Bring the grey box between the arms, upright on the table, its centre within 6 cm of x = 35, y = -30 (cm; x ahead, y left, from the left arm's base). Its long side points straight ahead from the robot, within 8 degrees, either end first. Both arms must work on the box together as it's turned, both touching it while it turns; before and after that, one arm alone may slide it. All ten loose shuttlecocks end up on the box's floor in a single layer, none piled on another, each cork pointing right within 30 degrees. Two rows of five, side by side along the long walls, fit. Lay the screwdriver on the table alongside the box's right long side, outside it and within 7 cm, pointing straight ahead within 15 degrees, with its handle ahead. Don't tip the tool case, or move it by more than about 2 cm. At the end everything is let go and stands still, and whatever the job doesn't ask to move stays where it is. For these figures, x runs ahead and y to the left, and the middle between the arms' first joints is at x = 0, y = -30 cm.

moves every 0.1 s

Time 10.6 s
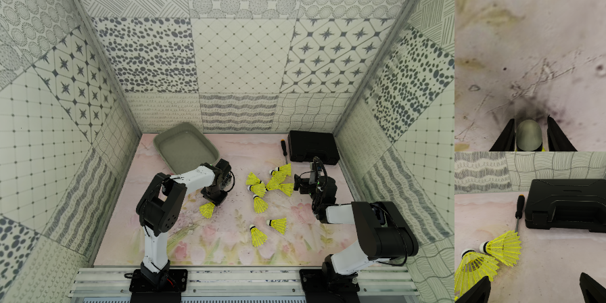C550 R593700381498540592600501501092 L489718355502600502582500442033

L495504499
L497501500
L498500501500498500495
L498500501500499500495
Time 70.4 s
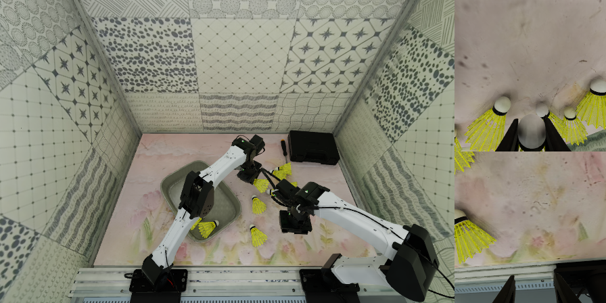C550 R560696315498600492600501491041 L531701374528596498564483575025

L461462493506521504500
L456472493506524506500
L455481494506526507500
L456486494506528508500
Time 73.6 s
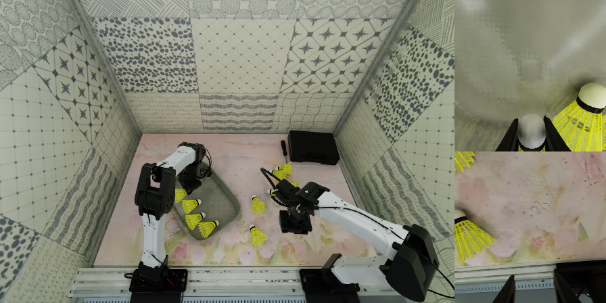C550 R560696315498600492600501491041 L456711364478596482561499421025

L496512501
L496510501
L496510500
L496511500
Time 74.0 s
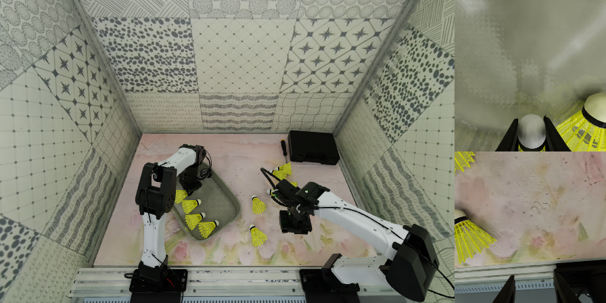C550 R560696315498600492600501491041 L456714364478596483561500421025

L496511499
L496510499499499501500
L496507499
L496504499
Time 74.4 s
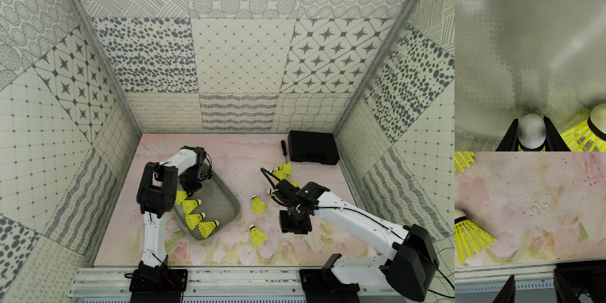C550 R560696315498600492600501491041 L456717364478596482561500421025

L496502499
L496501499
L496501499
L496501498
L497501498
L497501498
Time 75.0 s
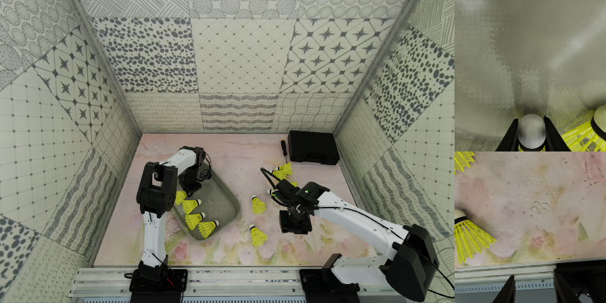C550 R560696315498600492600501491041 L455717364477596482562500421025

hold
hold
hold
hold
hold
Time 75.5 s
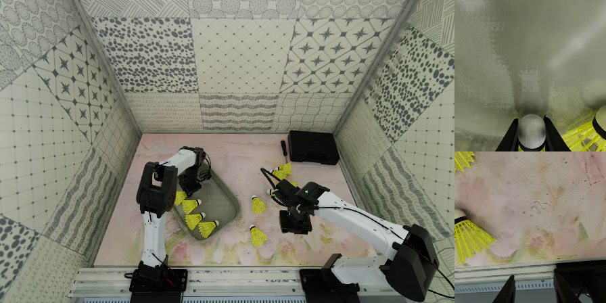C550 R560696315498600492600501491041 L455717364477596481562500421025

L501499500500500500514
L501499500500500500511
L501499500500500500506
hold
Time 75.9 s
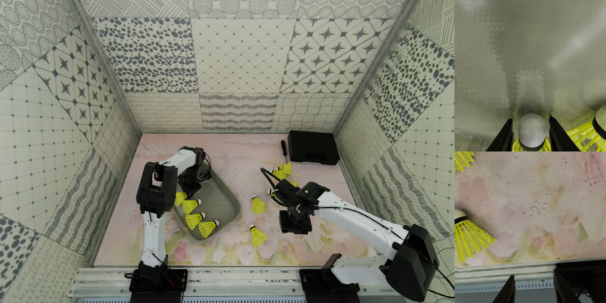C550 R560696315498600492600501491041 L455717364477596481562500421037

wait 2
R500500515501494500500 L501487501501500500500
R500500531502489500500 L502474502502500500500
R499500537503487500500 L503468502
R497499543504483501500 L503457503504501499500
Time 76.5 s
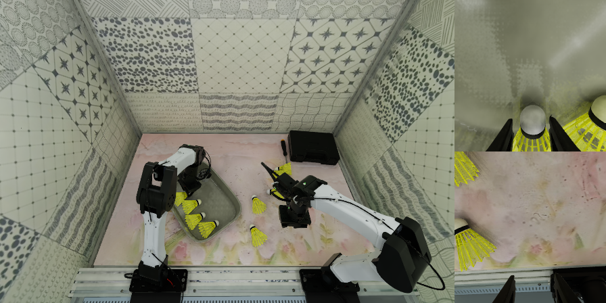C550 R561696321499600491600501496041 L455714364477595481562499421037

R498499545506480501500 L501448502506500499500
R498499549507479501500 L500440501506500498500
R499500552507478500500 L488444500506500498500
R498500554507477500500 L476452497505501497500
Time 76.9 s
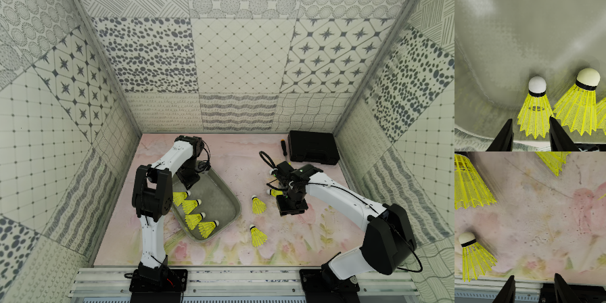C550 R560696334499600493599502512041 L454701366478597487562503421037

R499500552507478500500 L467463493503501497500
R499500551507478499500 L460475494502501497500
R500500549507478499500 L459485494502502496500
R500500551507478499500 L459493493501504496500
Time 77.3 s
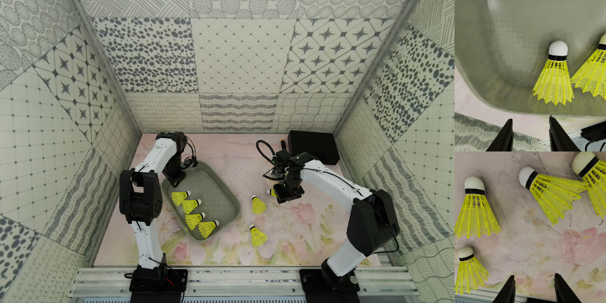C550 R560696347499600498595502530041 L441695364480597486564502423037

R500501551506479498500 L459497495502504495500
R500501551506479498500 L460497499504505495500
R500502551506479498500 L461496502506505495500
R502502550505478498500 L462495503506505495505
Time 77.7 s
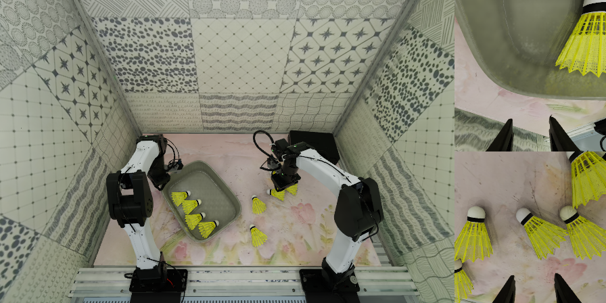C550 R560696362499600502588500547041 L425697362483597485565499424037

R502502551505478497500 L464495503506505495505
R502502548504479497500 L468495503506505495500
R502505546504479496500 L482495504505505496500
R503506543503480496500 L495495504505505496500
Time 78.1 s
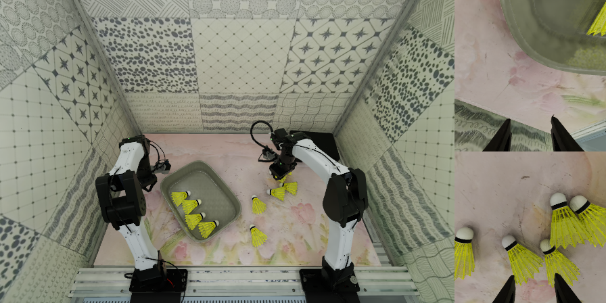C550 R560696377499600507579496562041 L414697361486598486564499423041

R503508540502481496500 L504494505504504497500
R503507530501485497500 L505494505504503497500
R503509524501487497500 L505494505504502498500
R503510520501489497500 L505494505504502498500
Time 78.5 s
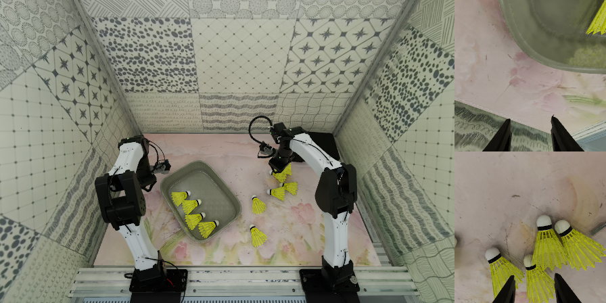C550 R560697386500600509569493572041 L414697362487598487563498422041

R502511520501490497500 L504494504504501498500
R502512519501492498500 L503494503504501499500
R502511517501493498500 L502495502
R502510515501494498500 L501497501
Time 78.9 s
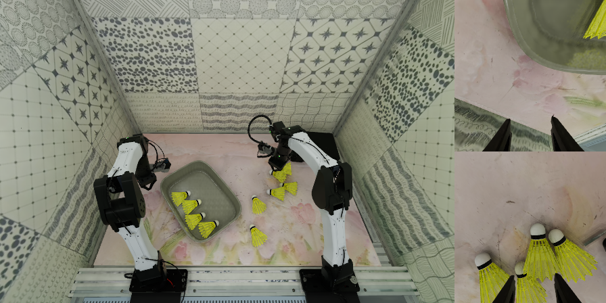C550 R561699390500599510564492576041 L415695363488599491562501422041

R501509515501494498500
R501509515501495498500 L500503499
R501509515501495498500 L500503499
R502509512500496498500 L500502499
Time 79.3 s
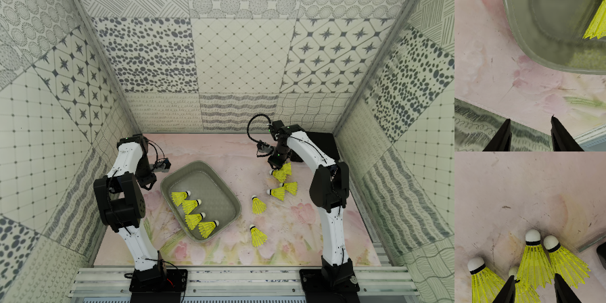C550 R560700393500599511561491579041 L415696363488599491562501421041

R502508509500497499500
R502507507
R502507506
R502507506
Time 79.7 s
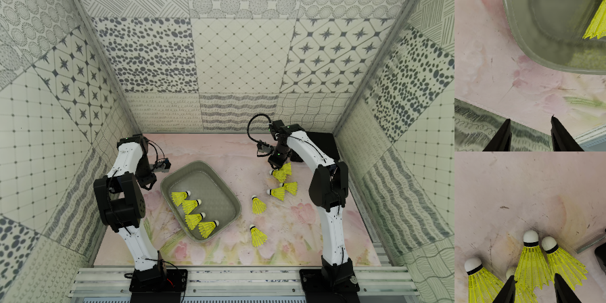C550 R561700394501599511560491579041 L415696363488599491562501421041

R501507506
R501506505
R500504504
R500501503
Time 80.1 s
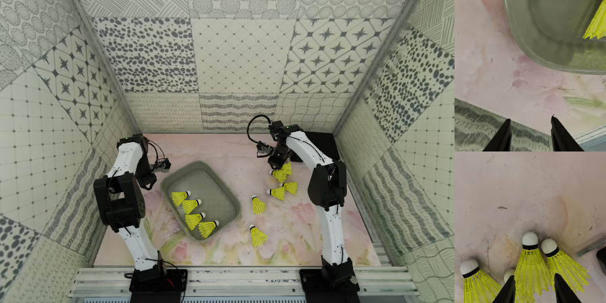C550 R561702394501599510559491580041 L415696363488599491562501421041

R500499503
R500499503
R500499502
hold
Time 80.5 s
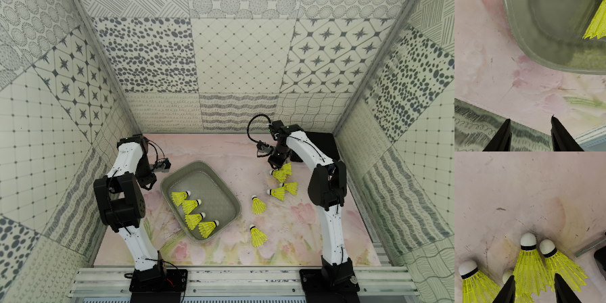C550 R561702395501599511559491580041 L415696363488599491562501421041

hold
hold
R497515500500498500495
R494526500500497499495
R494530499499496499492
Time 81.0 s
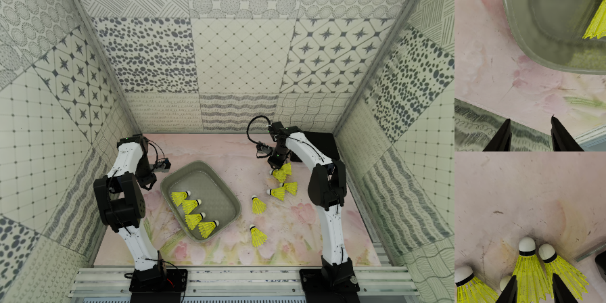C550 R561705396501599512559490580035 L415696363488599491562501421041

R496530500499497499495
R496527501
R496524501
R497522500
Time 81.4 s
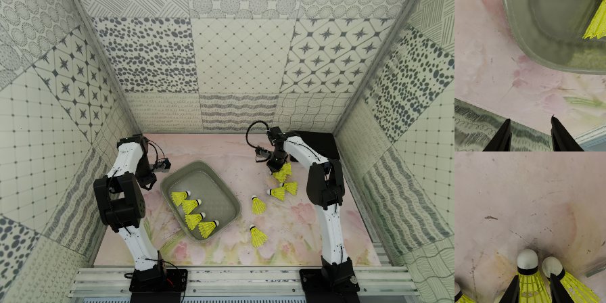C550 R561712396501599511558490581032 L415696363488599491562501421041

R497516499
R497514498
R498513497
R498516497
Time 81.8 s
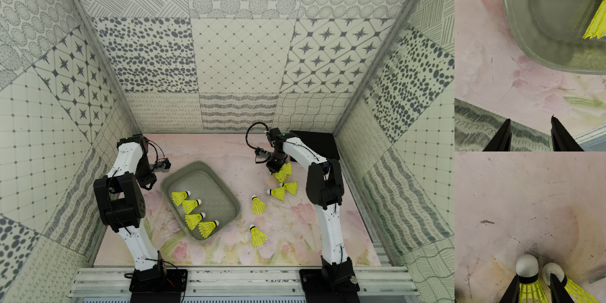C550 R561714397501599512557490581032 L415696363488599491562501421041

R498516497
R498519497
R498521497
R498523497
R498523497
R499522498
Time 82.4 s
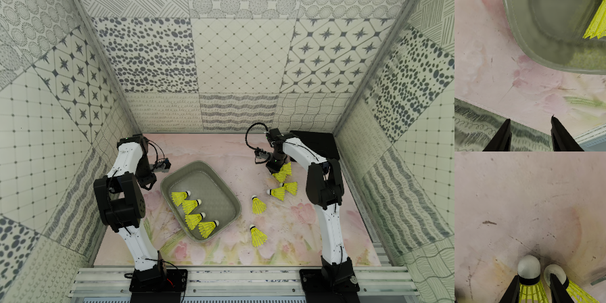C550 R560715397501599512557490582032 L415696363488599491562501421041

R499521498
R499514497
R499506497
R499504496499500500495
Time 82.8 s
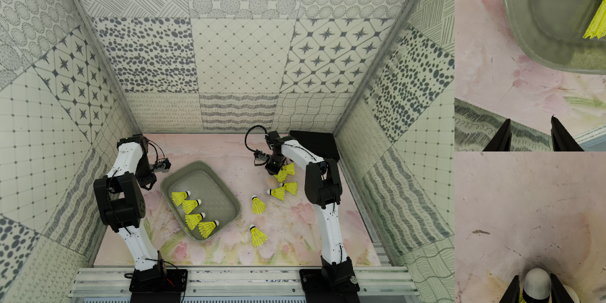C550 R560719397501599512557490582031 L415696363488599491562501421041

R500504496499500500495
R500503496499500500492
R500500498499500500492
R500499498499500500492
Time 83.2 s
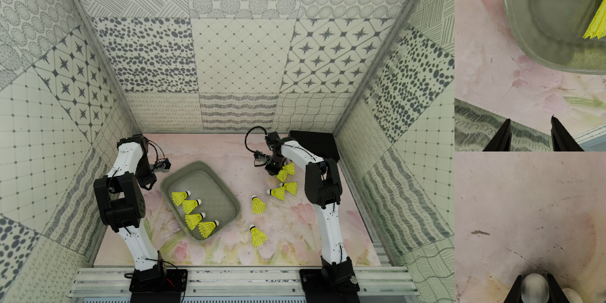C550 R560720397501599511557490582026 L415696363488599491562500421041

R500499499500500500495
R500499499500500500495
R500499499500500500506
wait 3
R500484499
R500468499
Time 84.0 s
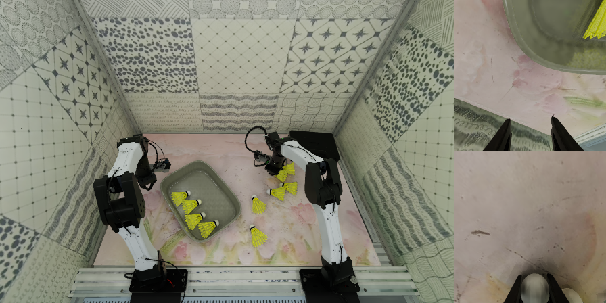C550 R560720396501599510557491582026 L415696363488599491562500421041

R499445498
R498424501502502501500
R489424494502509502500
R482434483500517503500
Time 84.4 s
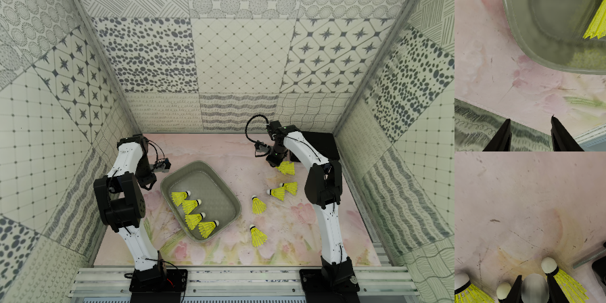C550 R559703398501599513560489580026 L415696363488599491562500421041

R475456472498523504500
R471470470498527504500
R471479472499529505500
R473484477500531505500
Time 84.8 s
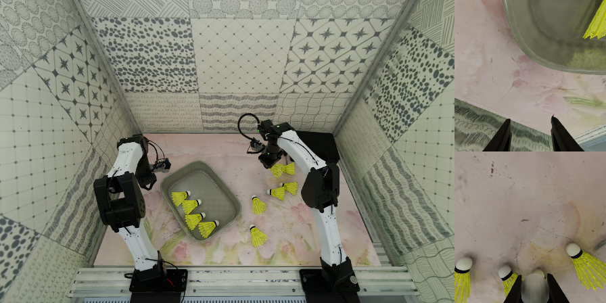C550 R549697389501600509575493565026 L415696363488599491562500421041

R473487479501533505500
R472487481502533506500
R471486482503533506500
R469484484504533507500
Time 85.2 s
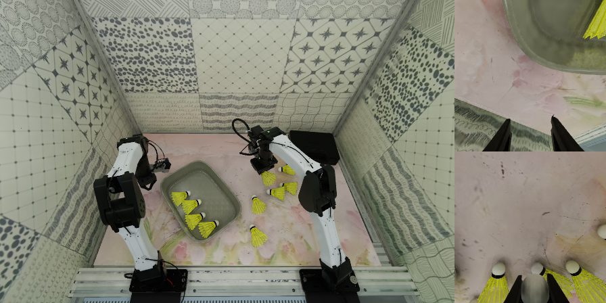C550 R541698382502600506591496542026 L415696363488599491562500421041

R468484486505533507500
R468485486504533507500
R469485485504533507500
R469486485504533507500
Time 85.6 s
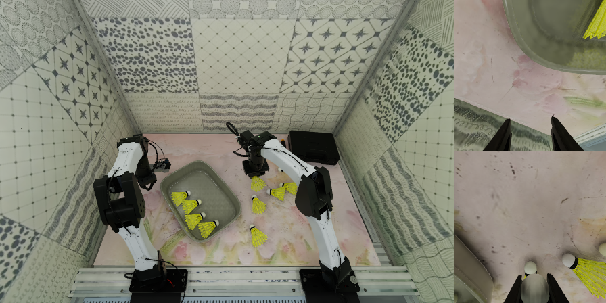C550 R531698376501600506599498515026 L415696363488599491562500421041

R469486485503533507500
R468485485503533507500
R468485485503533507500
R467486485503533507500
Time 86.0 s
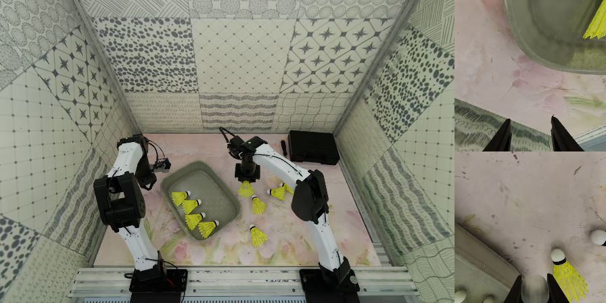C550 R522698369500600506599501486026 L415696363488599491562500421041

R467486486503533507500
R467488486502533507500
R468491486501533507500
R469495484500533506500
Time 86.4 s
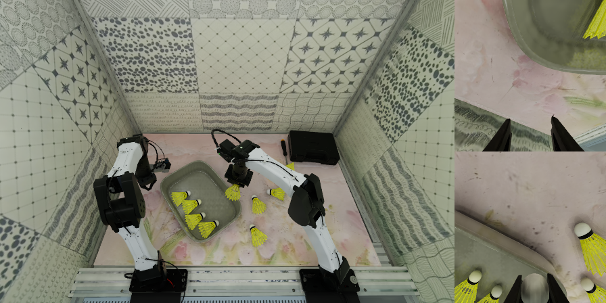C550 R512695364496600509591507459026 L415696363488599491562500421041

R469500483498533505500
R469502482497533504500
R469505482497533503500
R470508481497533503500
